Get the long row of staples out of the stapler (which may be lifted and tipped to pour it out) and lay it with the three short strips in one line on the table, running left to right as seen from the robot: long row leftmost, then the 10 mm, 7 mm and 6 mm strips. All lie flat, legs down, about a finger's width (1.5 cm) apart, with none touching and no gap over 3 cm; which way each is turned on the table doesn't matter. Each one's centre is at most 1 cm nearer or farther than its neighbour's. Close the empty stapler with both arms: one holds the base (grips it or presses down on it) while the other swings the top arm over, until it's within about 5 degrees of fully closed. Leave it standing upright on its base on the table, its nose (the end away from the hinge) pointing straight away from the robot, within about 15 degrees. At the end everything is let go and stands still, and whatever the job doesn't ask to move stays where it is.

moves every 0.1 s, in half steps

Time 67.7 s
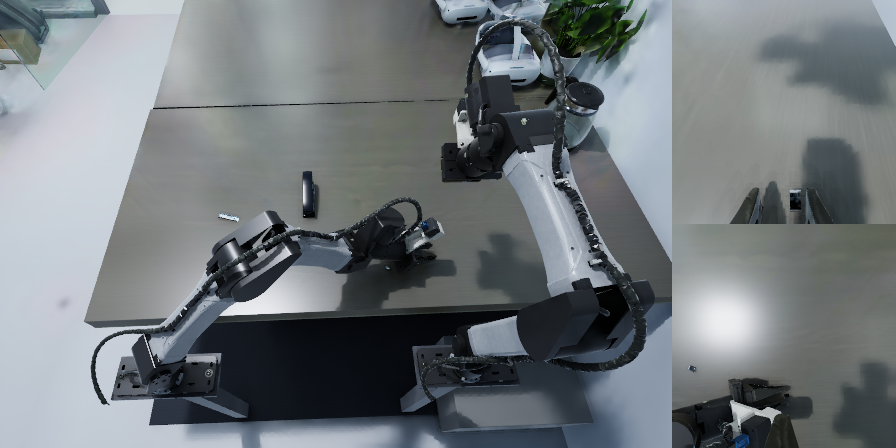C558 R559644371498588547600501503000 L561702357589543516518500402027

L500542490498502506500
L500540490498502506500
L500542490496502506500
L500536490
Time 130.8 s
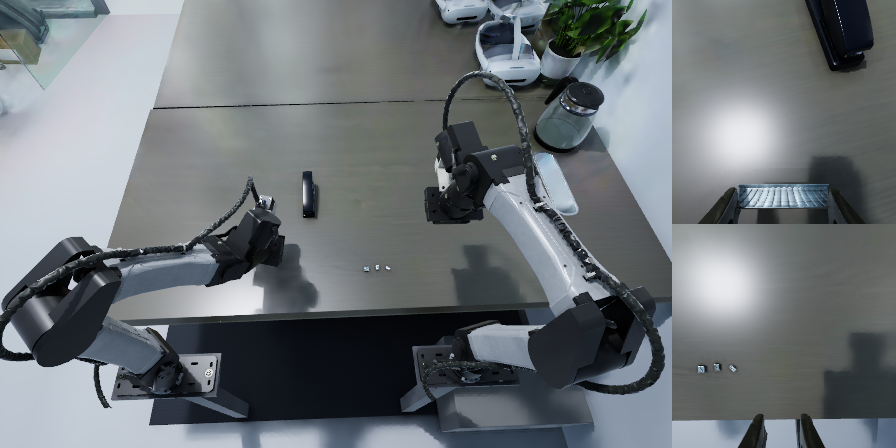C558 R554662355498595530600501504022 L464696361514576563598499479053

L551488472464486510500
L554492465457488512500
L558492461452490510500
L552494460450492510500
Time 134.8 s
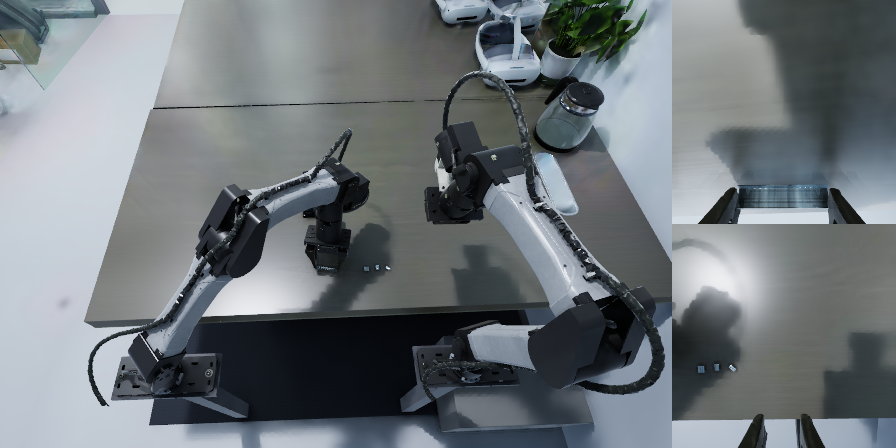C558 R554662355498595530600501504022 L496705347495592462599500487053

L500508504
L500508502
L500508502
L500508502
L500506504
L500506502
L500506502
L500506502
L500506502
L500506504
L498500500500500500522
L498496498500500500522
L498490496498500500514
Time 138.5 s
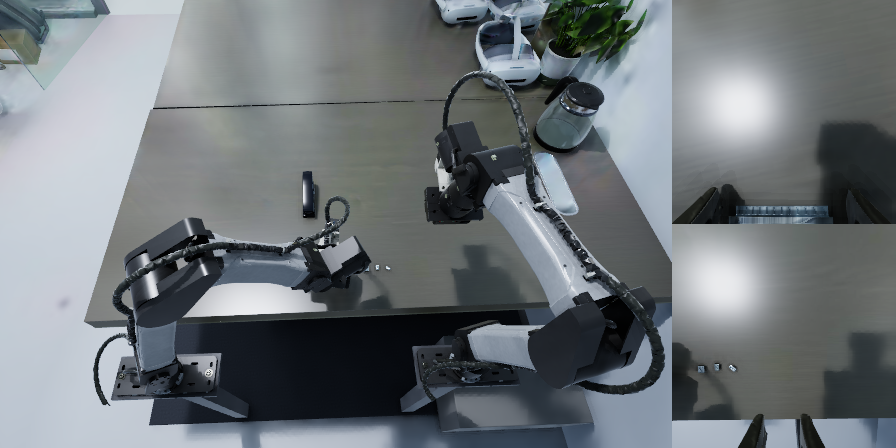C558 R554662355498595530600501504022 L496706349505583556599504484074

L504466508555496483500
L502470504547496484500
L502470502534498488500
L502474500522498491500
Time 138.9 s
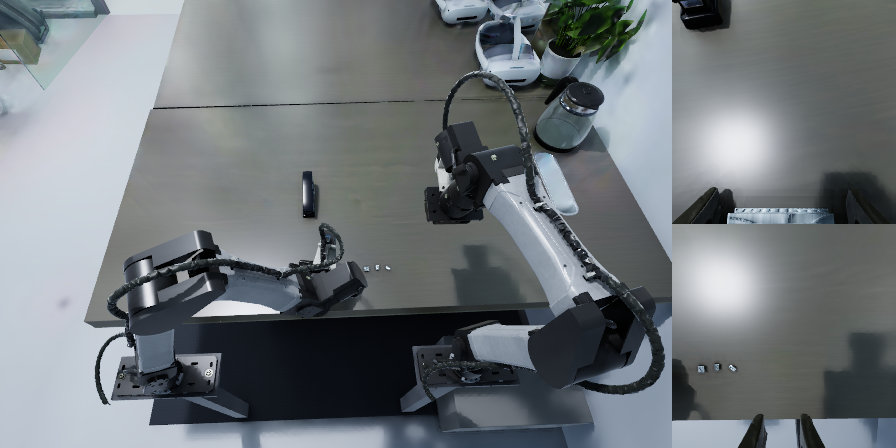C558 R554662355498595530600501504022 L496706349508568573599502486074

L500480496514500493500
L498484494512500495500
L498490490512502495500
L498490490508502498500
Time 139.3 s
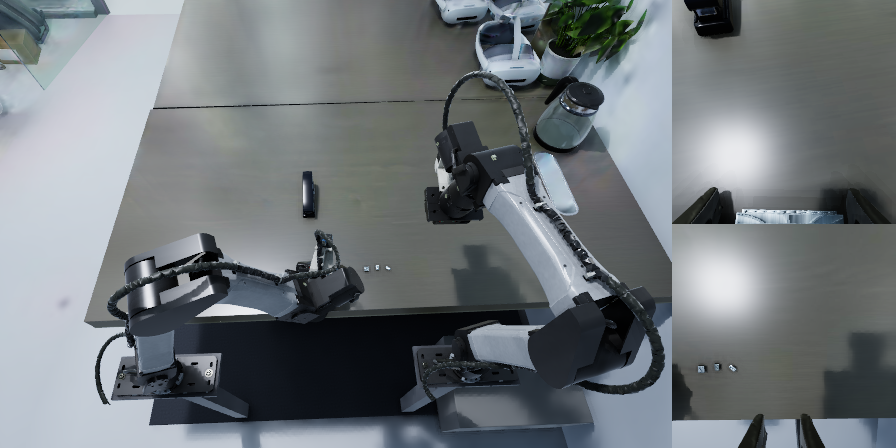C558 R554662355498595530600501504022 L495706349509564577599501488074

L500490490
L502490492
L502490490
L502490490
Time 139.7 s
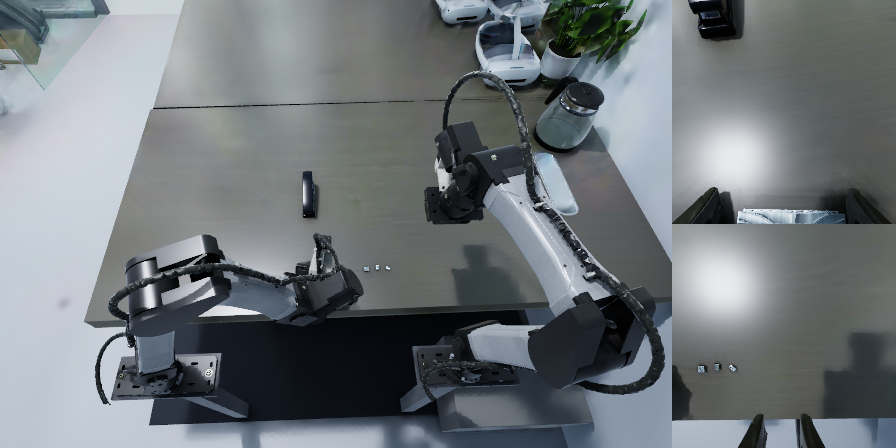C558 R554662355498595530600501504022 L495706349509562578599501488074

L502490490
L502490490
L502490492
L502490494
L504490496
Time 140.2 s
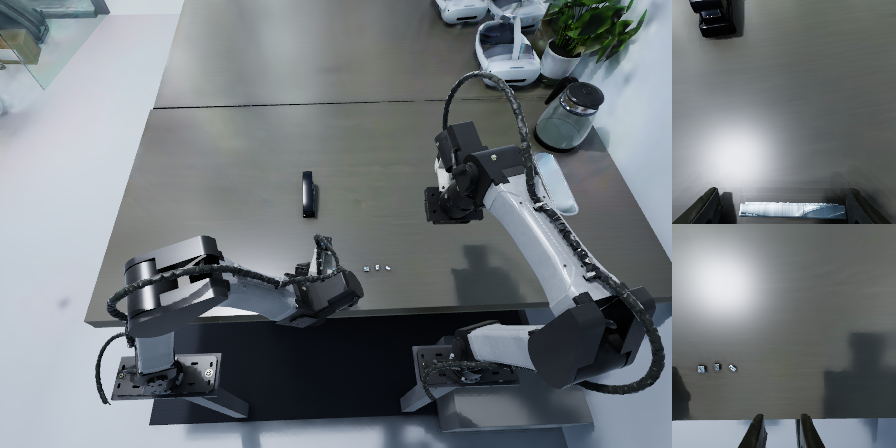C558 R554662355498595530600501504022 L495706348509562578599502487074

L504492498
L506492500
L506492502
L506492504
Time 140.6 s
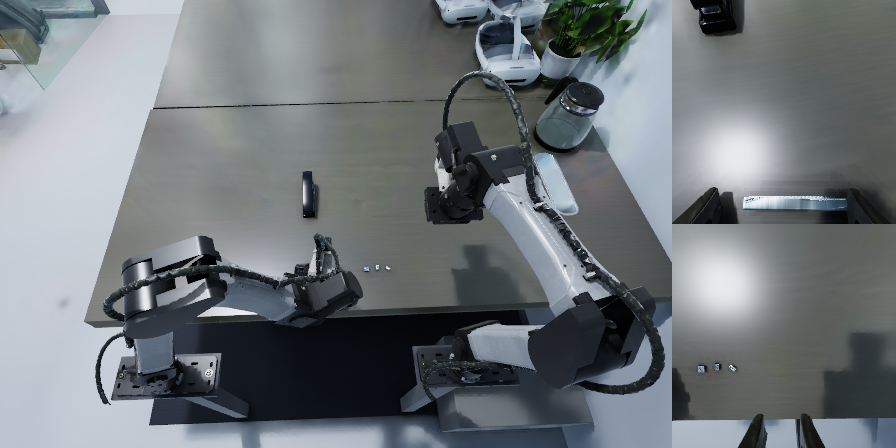C558 R554662355498595530600501504022 L494706347509563577599503486074

L506492504
L506492504
L506492504
L504494504
L504494504
L504494504
L504496504
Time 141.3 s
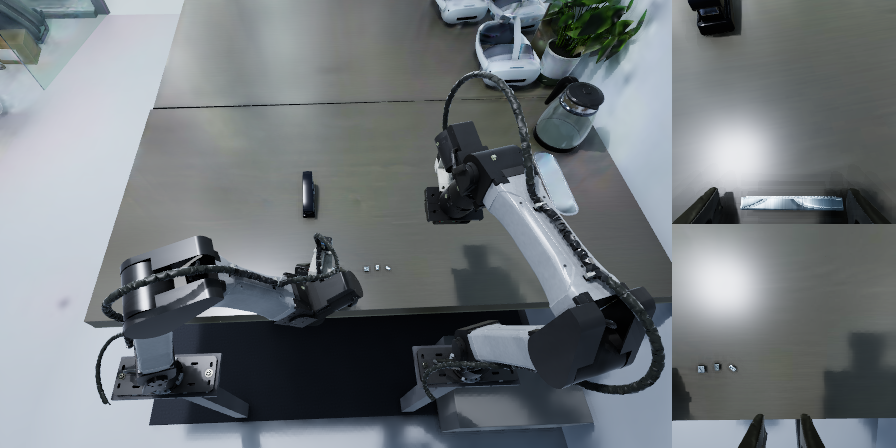C558 R554662355498595530600501504022 L495705347510563577599502486074

L502496504
L502498504
hold
hold
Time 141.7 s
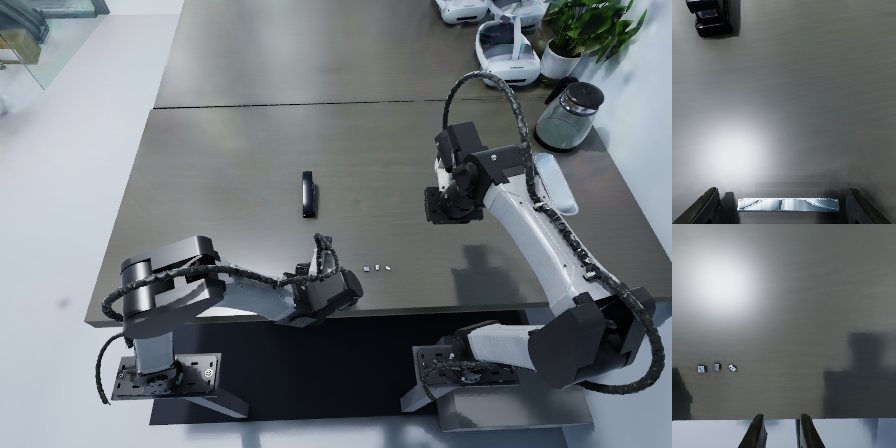C558 R554662355498595530600501504022 L495705347510563577599501486074

hold
hold
L498500502502500500474
L498498500502500500474
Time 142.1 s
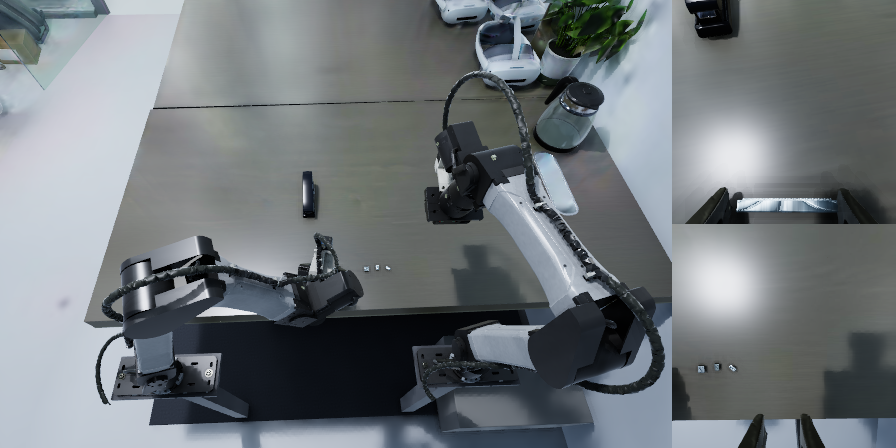C558 R554662355498595530600501504022 L496705347511562577599501486058

L498500500500500500485
hold
L496500500
hold
L498486496502500496506
L500470496504500490500
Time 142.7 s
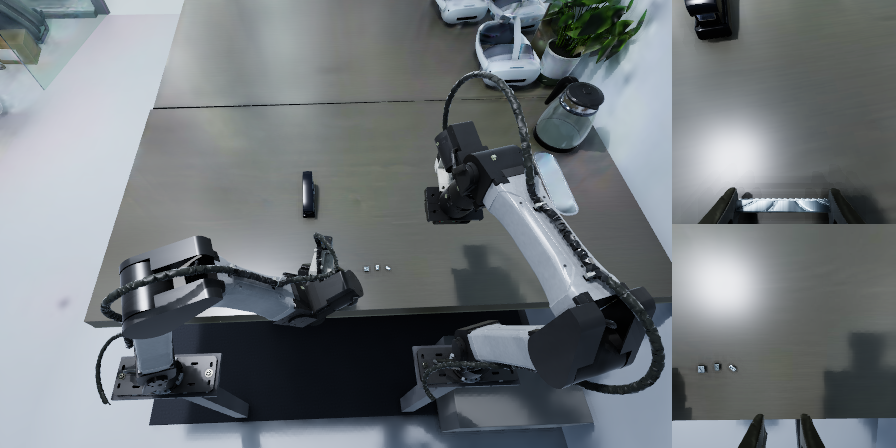C558 R554662355498595530600501504022 L496705347511562578599500486053

L496474490494498492500
L495482486482496497500
L499498484466494504500
L507506482452494506500
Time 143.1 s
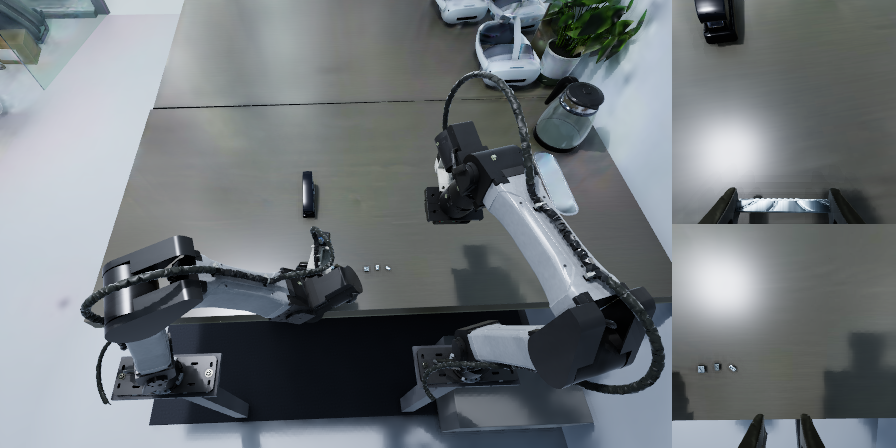C558 R554662355498595530600501504022 L495700346511565575599498487053

L511508483444494507500
L505516484438494509500
L501530478435494513500
L499542472431494515500
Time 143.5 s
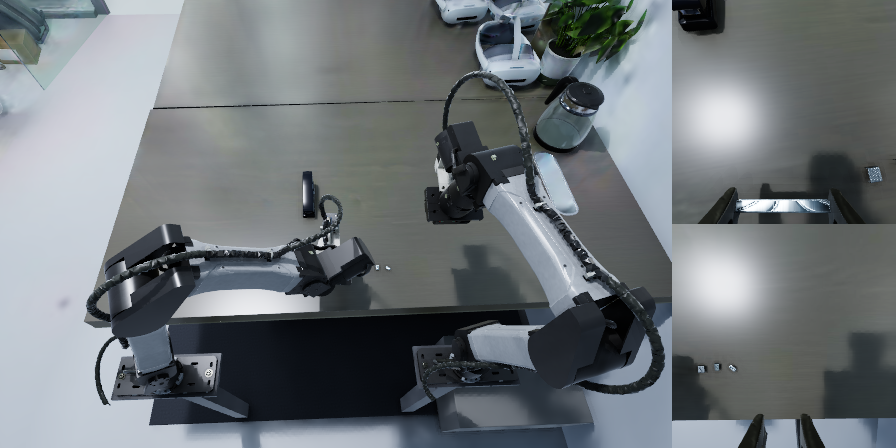C558 R554662355498595530600501504022 L500696347510581558599494491053

L499546468429494517500
L498544466429494517500
L498538466431494515500
L498536464429492513500
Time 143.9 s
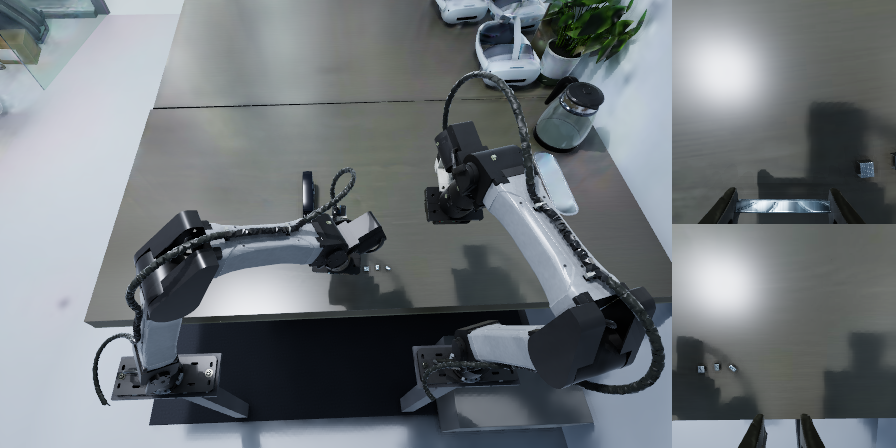C558 R554662355498595530600501504022 L504698347506594534600495494053

L496534462428492511500
L498532462428492511500
L498530464428492511500
L500528466428492511500
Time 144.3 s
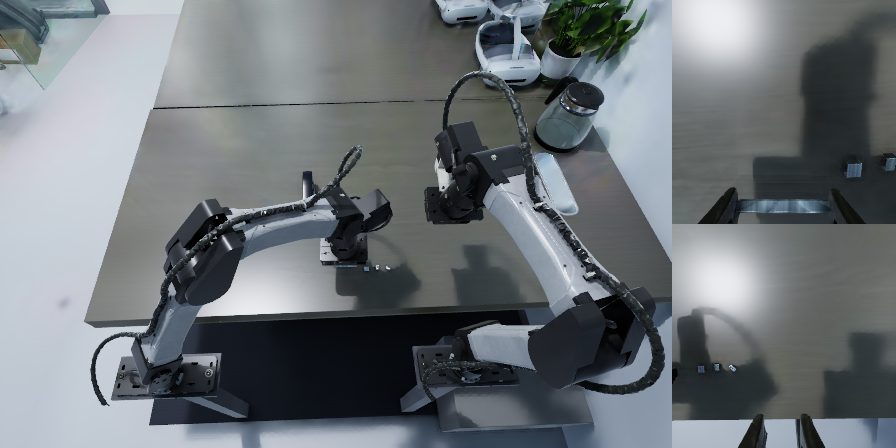C558 R554662355498595530600501504022 L507700348505600508600496500053

L497526470434494511500
L493526470438496511500
L489524470446496510500
L489522472452496510500
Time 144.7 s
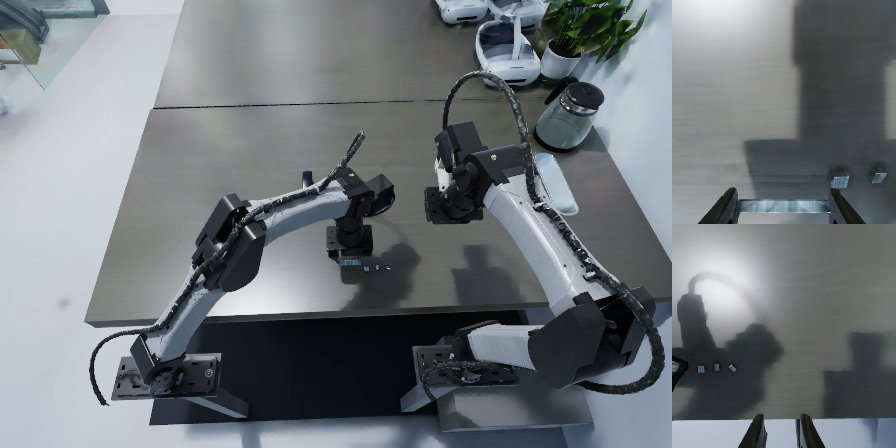C558 R554662355498595530600501504022 L510702349504599489600496502053

L487520471462498510500
L485520473470498509500
L485524475474498509500
L489524480478498507500
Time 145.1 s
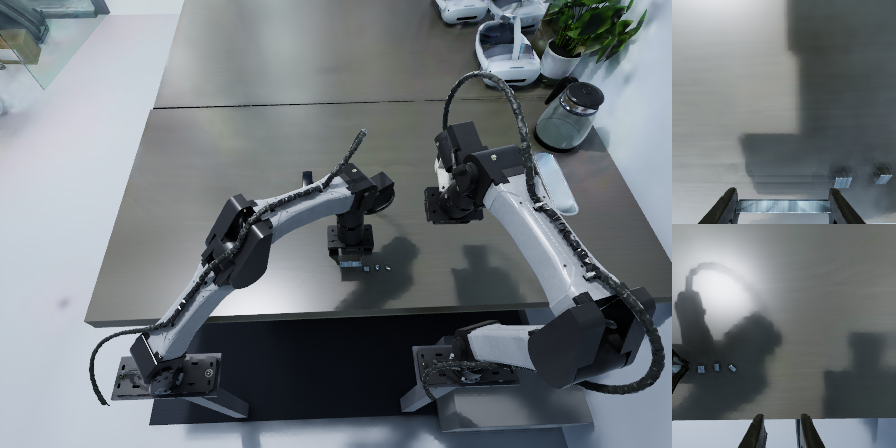C558 R554662355498595530600501504022 L510703349502598481600498502053

L487530483480498507500
L483534481482496507500
L483530481482496507500
L485528479484496507500
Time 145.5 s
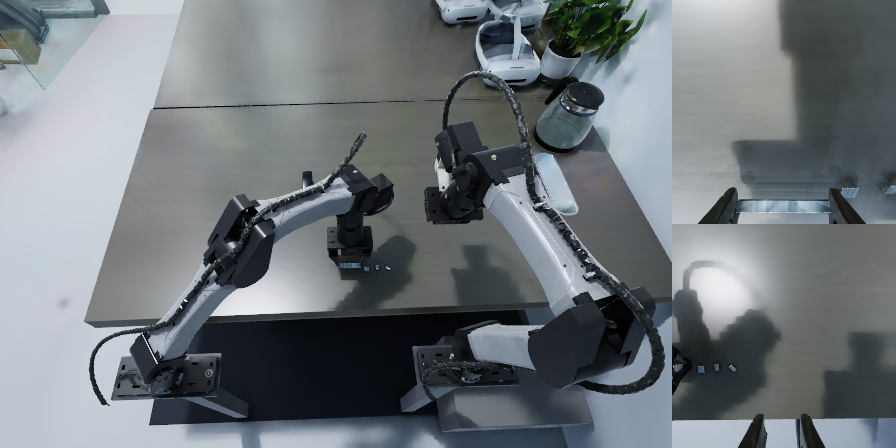C558 R554662355498595530600501504022 L510704348502598479600499502053

L489522482484496505500
L489522482486496505500
L491520484486496505500
L489520484486496505500
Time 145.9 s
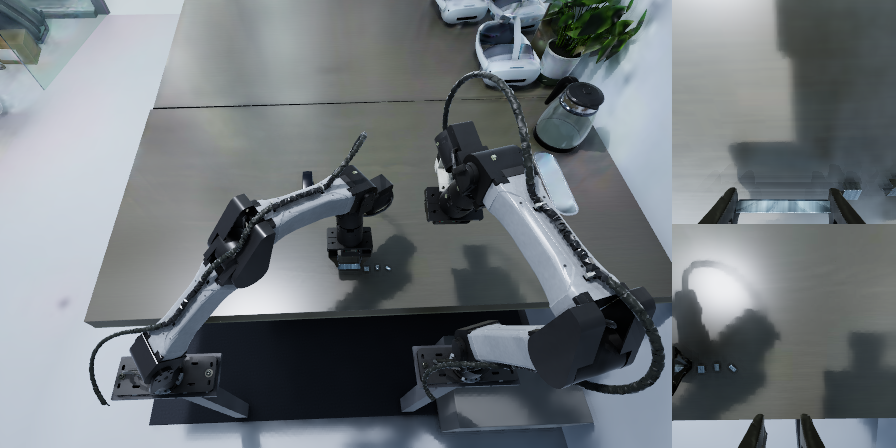C558 R554662355498595530600501504022 L509705348502598478600499502053

L491518486486498505500
L489516488488498505500
L492508490492498504500
L496502492
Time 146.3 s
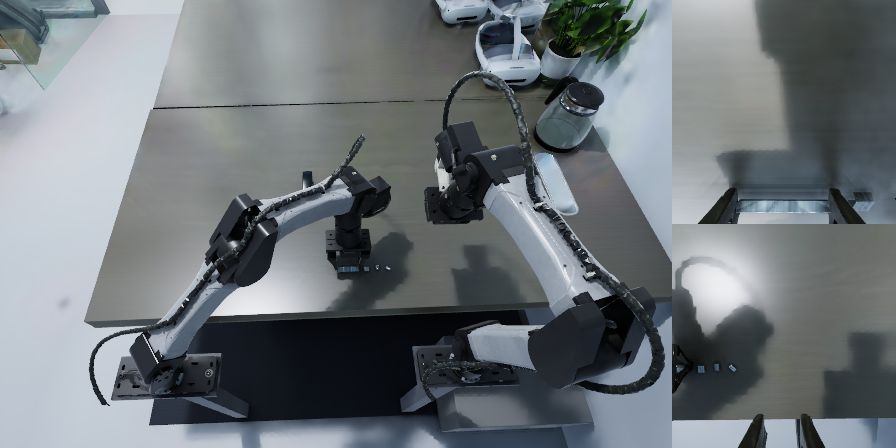C558 R554662355498595530600501504022 L509707347501596473600500504053

L496502494
L498502496
hold
hold
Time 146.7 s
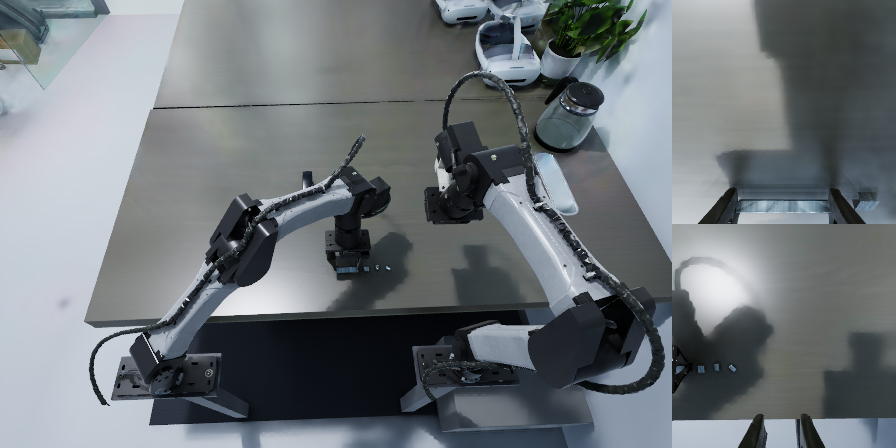C558 R554662355498595530600501504022 L508707347501596473600500504053

L500500500500500500514
L500500500500500500511
L502498502502500500506
L504498504
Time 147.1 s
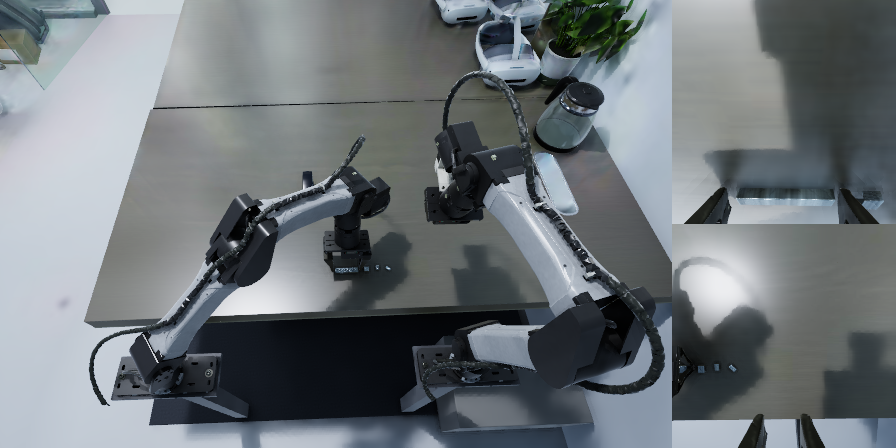C558 R554662355498595530600501504022 L508707346500596472600501504064

L506484506506500496500
L508470510508500492500
L508454510510500490500
L506440510511500487500
L502424506513500487500
L498408502513500487500
L508388508518500489500
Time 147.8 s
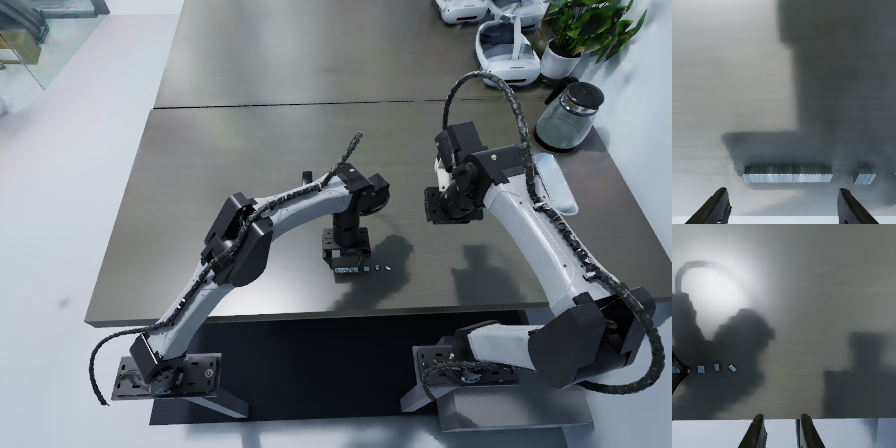C558 R554662355498595530600501504022 L507702346502596473600499504064

L514376509520500493500
L526388509530498499500
L532410503540498502500
L523450485545498510500
